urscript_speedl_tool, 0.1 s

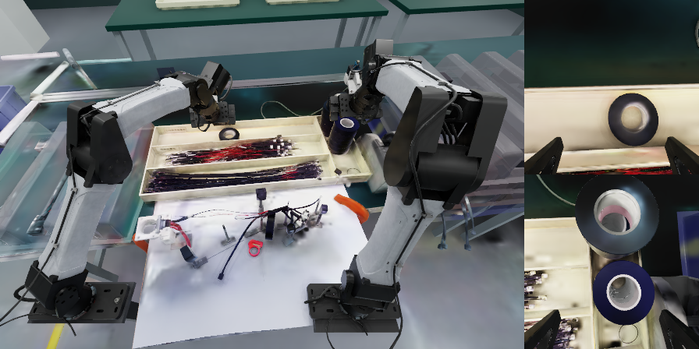R 262 454 555, 1 87 50, 100 -3 4, 94. L -156 523 607, -1 85 53, 100 -3 7, 95. Camera 626, 0 81 59, 100 0 0

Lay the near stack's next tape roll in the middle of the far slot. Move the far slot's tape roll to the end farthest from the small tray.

speedl(in_tool([0.006, 0.024, -0.008, 0.00, 0.00, 0.00]), a=5) # right
rq_move(1) # right
speedl(in_tool([-0.004, 0.031, 0.006, 0.01, -0.02, 0.03]), a=5) # left
rq_move(0) # left
